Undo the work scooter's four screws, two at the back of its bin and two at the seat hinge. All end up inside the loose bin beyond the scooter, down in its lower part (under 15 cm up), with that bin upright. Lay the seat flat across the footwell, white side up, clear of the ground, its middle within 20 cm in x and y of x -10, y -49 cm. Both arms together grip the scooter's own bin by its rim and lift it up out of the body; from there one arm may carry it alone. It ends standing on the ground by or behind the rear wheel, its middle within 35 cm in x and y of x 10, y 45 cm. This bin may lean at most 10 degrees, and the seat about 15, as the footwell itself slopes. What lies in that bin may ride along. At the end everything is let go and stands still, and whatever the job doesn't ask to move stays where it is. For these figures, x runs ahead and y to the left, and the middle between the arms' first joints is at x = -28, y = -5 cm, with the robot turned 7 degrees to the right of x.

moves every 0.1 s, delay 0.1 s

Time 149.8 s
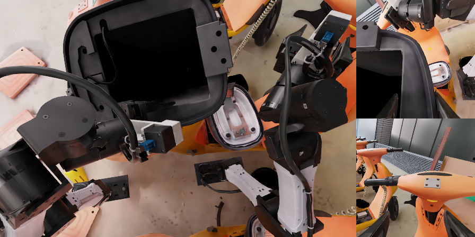C575 R578575317556487582577473443072 L506591275585533540524543413046

R496506506498498499500 L501493531508496503490
R496505506498498499500 L503493544509495504490
R496505506498498499500 L504498534508497504490
R496505506 L503502533507498504490
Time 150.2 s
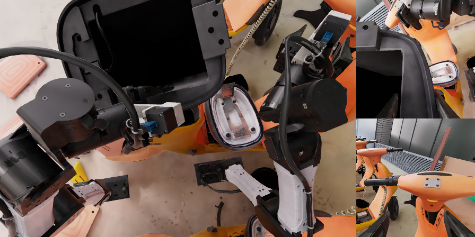C575 R578575317556487582577472443072 L506589286582533547529547417046

R496505506 L501500535507498503490
R496505506 L501498543508498502490
R497505506 L502499531508500502490
R497504505 L501500530507500502490
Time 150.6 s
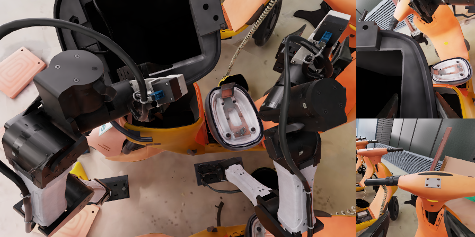C575 R578575317555487582578472444072 L505590297578533553534549420046

R498503503 L499500531507500502490
R499503501 L499501538508500501490
R500502501 L500501530507501502490
R500502501 L496504529506500503490
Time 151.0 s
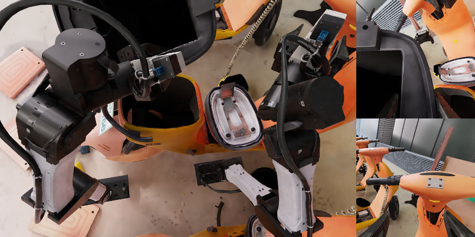C575 R578576318554488583578471444072 L503590309575530559538553425046

L494506531505500503490
L491505538506499502490
L493500528507500501490
L489498526507499501490
